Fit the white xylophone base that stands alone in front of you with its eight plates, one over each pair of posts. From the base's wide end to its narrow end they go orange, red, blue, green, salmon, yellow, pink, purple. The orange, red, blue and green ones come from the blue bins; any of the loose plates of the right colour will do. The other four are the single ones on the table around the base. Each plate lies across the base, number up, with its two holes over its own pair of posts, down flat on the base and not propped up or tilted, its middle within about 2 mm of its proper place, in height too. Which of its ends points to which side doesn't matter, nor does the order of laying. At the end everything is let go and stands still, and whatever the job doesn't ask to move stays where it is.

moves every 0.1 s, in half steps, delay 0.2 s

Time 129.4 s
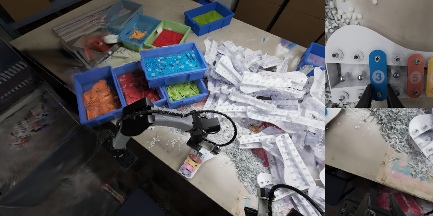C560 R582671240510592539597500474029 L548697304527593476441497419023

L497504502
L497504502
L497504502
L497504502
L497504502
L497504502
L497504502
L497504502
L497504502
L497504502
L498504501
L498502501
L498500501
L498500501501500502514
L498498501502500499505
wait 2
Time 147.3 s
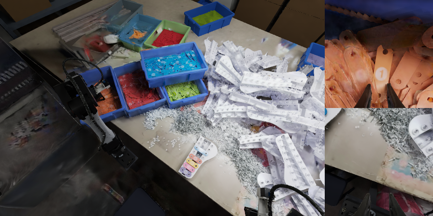C560 R582671240510592539597500474029 L403699383527590535566509425025

L504508492
L504508492
L504510492
L500500500500500500500
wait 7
L502496499
L502492499
L506474498
L508456497500502500500
L515426494500504500500
L523400491503506500500
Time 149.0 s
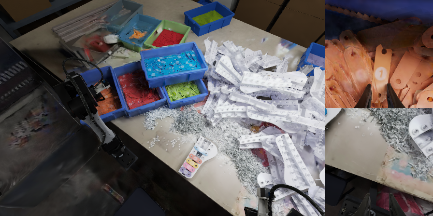C560 R582671240510592539597500474029 L403699383527590534566509425024

L538380484504510502500
L549376476503512500500
L570388463500516497500
L584402455499520496500
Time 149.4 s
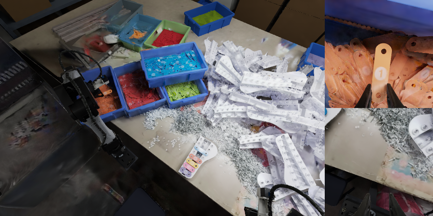C560 R582671240510592539597500474029 L406687383527590534564510424024

L604424443496524495500
L616438439498528494500
L627458433498530494500
L636478424497532492500
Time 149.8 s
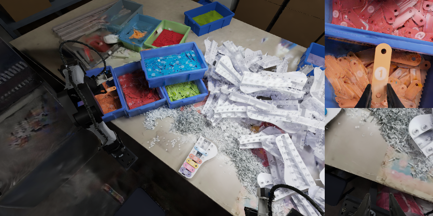C560 R582671240510592539597500474029 L419672378531590531555510417024

L638490425497532492500
L638492427497530492500
L633490431498528491500
L630490431498526491500
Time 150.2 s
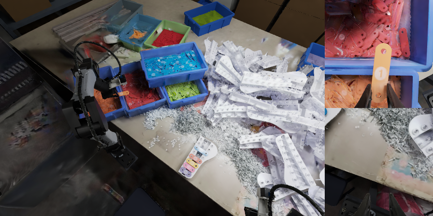C560 R582671240510592539597500474029 L439670369536590524540508409024

L627492433497524492500
L628492435497522492500
L625496437497520492500
L620498441498518494500
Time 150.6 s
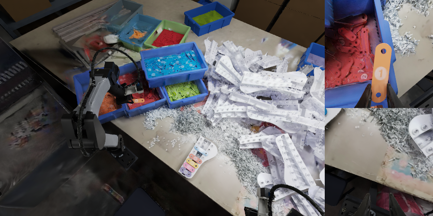C560 R582671240510592539597500474029 L461670358542590514521506402024

L618504445499518496500
L619506452501518494500
L618512455501516494500
L621516458499516496500
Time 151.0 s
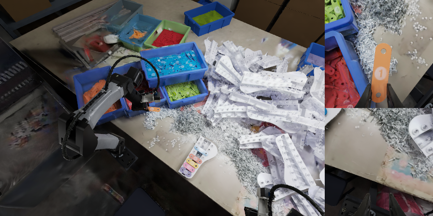C560 R582671240510592539597500474029 L482670347545589503502503400024

L622522459499516496500
L625522460501518494500
L630514463504518492500
L637506466504520489500
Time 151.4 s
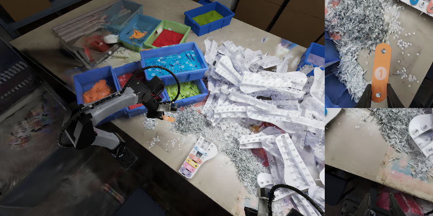C560 R582671240510592539597500474029 L504676335543590492484498401024

L641500468505520486500
L641500465504522485500
L640504464502524486500
L640508464502524486500
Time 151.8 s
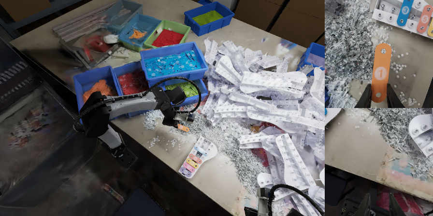C560 R582671240510592539597500474029 L521680328542590485472497404024

L634510465500524487500
L627510466499526488500
L606518469499522488500
L585528470497520490500
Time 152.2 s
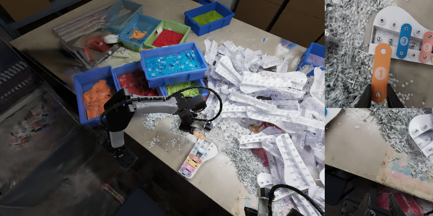C560 R582671240510592539597500474029 L542685322541589480459498409024

L550532473498514491500
L533528481498510491500
L524512489500508490500
L518506491500506490500
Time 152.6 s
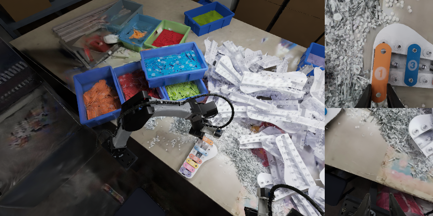C560 R582671240510592539597500474029 L553693318539589476452497412024

L511504492498506494500
L506504491498506494500
L504504489498506497500
L504502489498506497500
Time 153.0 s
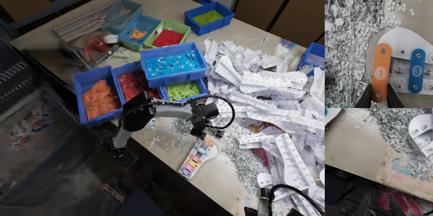C560 R582671240510592539597500474029 L555693318541588476452499412024

L504502489498506497500
L503502490498506497500
L503500490498506497500
L504500492498506497500
L504500492498506494500
L503500490498506494500
L503500490498506497500
L503498490498506497500
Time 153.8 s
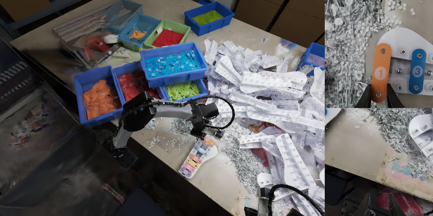C560 R582671240510592539597500474029 L555694318541588476452499412024

L506498491498506497500
L504498492498506497500
L504498492498506497500
L506496491499506496500
L506496491499506496500
L504496492499506496500
L504496492499506496500
L504496492499506496500
L504496492499506496500
L504496492499506496500
L504496492498506497500
L504498492
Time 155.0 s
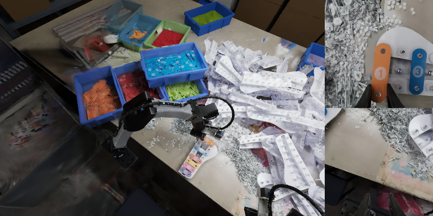C560 R582671240510592539597500474029 L555694318541588476452499413024

L502498496
L503498498
hold
hold
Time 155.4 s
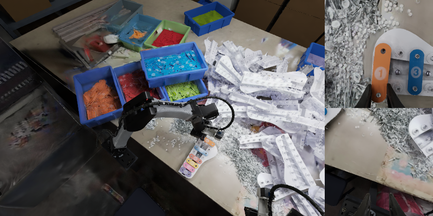C560 R582671240510592539597500474029 L555694317541587475450499413024

L502502496499498498500
L502506493500496500500
L500508490498494501500
L498510491498492504500
L498508497500492503500
L497506502500492503500
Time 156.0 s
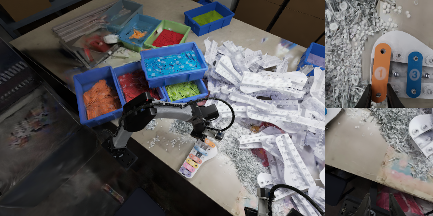C560 R582671240510592539597500474029 L556694316542587474449499414024

L496506505501492502500
L496504505501494502500
L496504505501494502500
L499500506
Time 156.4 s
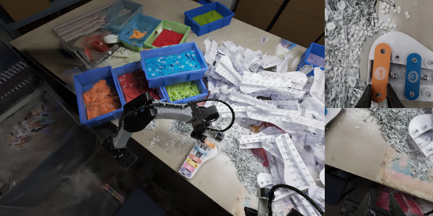C560 R582671240510592539597500474029 L556695315542587474451497413024

L499502506
L499502506
L498500507
L499500506
L499500506
L498500504
L499502506
L499502506
L498500504
L498502504
L499500506
L498502507
L498502507
L498500507
L498502507
L498502507
L498502507
L498500507
L498502507
L497502510501492502500
L496502515501488502500
L496502515501488502500
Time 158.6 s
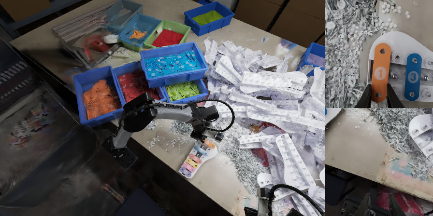C560 R582671240510592539597500474029 L556695315542587474451497413024

L497500512501492502500
L499498508503494500500
L499496508503494500500
L499496508
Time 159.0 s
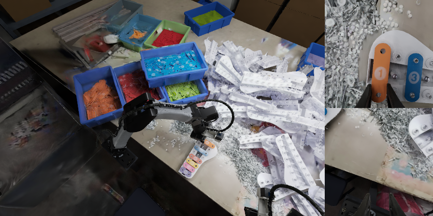C560 R582671240510592539597500474029 L555696315542587474453496412024

L500496510
L500496510
L499496508
L499496508
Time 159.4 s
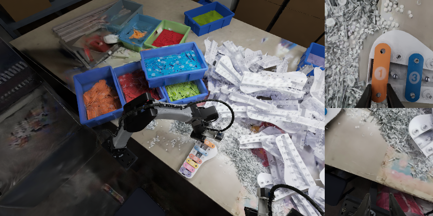C560 R582671240510592539597500474029 L555696315542587475454496411024

L500496510
L500496510
L499496508
L499496508
L499496508
L499496508
L499496508
L499496508
L499496506
L500494503
L500494503
L501494502
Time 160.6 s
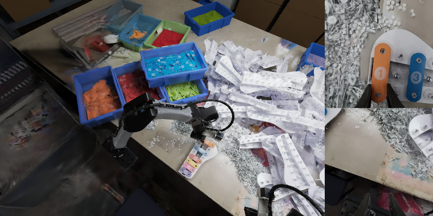C560 R582671240510592539597500474029 L555696316541588476455497411024

L501494502
L501494502
L501494502
L501494502
L501498502500502497500
L501502502500506497500
L501504502
L500506500500504500500
L498508501
L497510500
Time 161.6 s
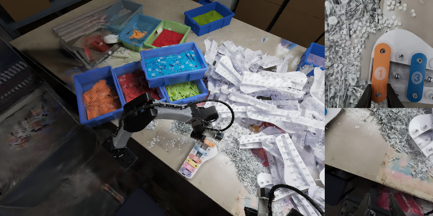C560 R582671240510592539597500474029 L555696316542588476455497411024

L497510500
L497510500
L497510500
L497510500
L497510500
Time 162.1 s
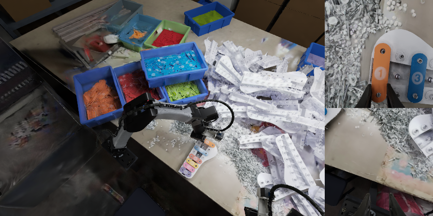C560 R582671240510592539597500474029 L556696316542588476455498411024

L497510500
L497508500
L497508500
L497508500
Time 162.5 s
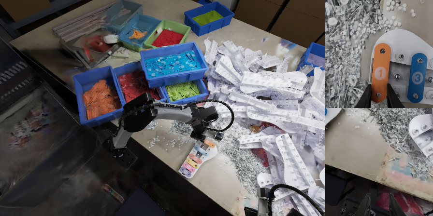C560 R582671240510592539597500474029 L556696316542587476454498411024

L497508500
L497508500
L497508500
L497508500
L497508500
L497508500
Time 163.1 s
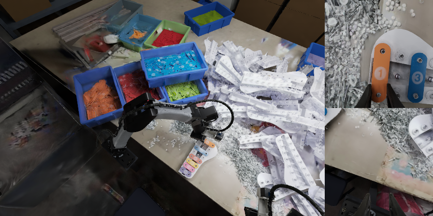C560 R582671240510592539597500474029 L556696316542587476453498412024

L497506500
L497506500
L497506500
L497506500
L497506500
L497506500
L497506500
L498504501
L498504501
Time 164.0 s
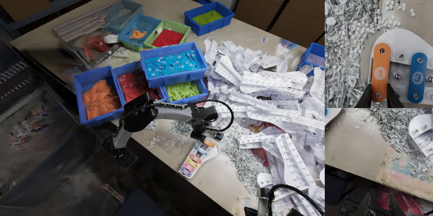C560 R582671240510592539597500474029 L556697316542587475453497412024

L498502501
L498500501
L498500501501500502514
L498498501501500502505
L498496501
L498496501
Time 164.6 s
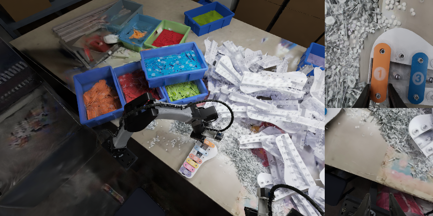C560 R582671240510592539597500474029 L556697316542587475453497412033

L496496498
L496496498
L496496498
L496496498
L496496498
L496496498
L497496500
L498496501
L498496501
L498496501
L498496501
L498496501
L499496498
L500496500
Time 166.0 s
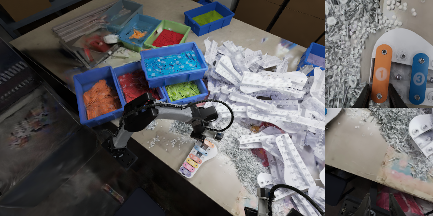C560 R582671240510592539597500474029 L556697316542587475453497412029

L500496500
L501496502
L501496502
L501496502
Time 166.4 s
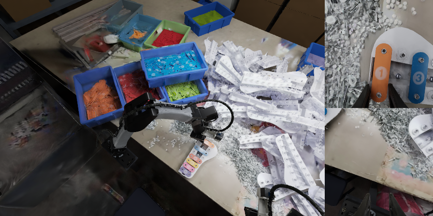C560 R582671240510592539597500474029 L555697316541588475453497412029

L502496499
L502496499
L502496499
L501496502
L501496502
L501492502
L503490500
L506480501
L508468501
L510446503
L511426504500500493500
L509420533500490490495
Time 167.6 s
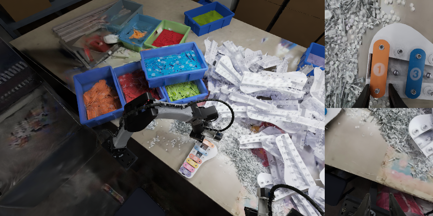C560 R582671240510592539597500474029 L554696316538589475454495411029

L505420561502482489495
L500416597503470488500
L501408622505462486500
L501402632504456485500
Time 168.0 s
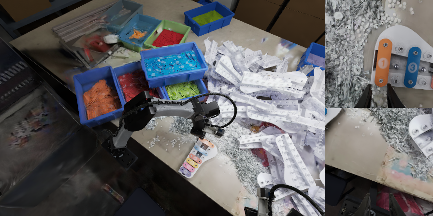C560 R582671240510592539597500474029 L553691320537590476458494410024

L500402634504454485500
L496408635505454486500
L494418636504454489500
L493440638502454493500
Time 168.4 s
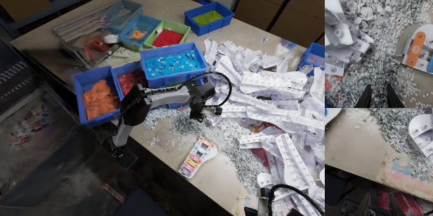C560 R582671240510592539597500474029 L552681342543589487478496402024

L491460639500454497500
L487488634500458500500
L485500631500460500500
L485514614501468502500
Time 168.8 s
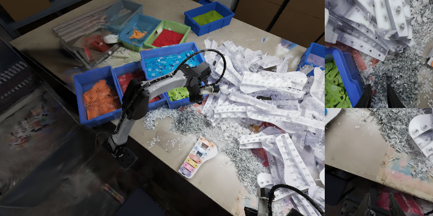C560 R582671240510592539597500474029 L549673367546589501504499400024

L488522601501474502500
L494518576502482499500
L499514558503488498500
L503500538504492495500
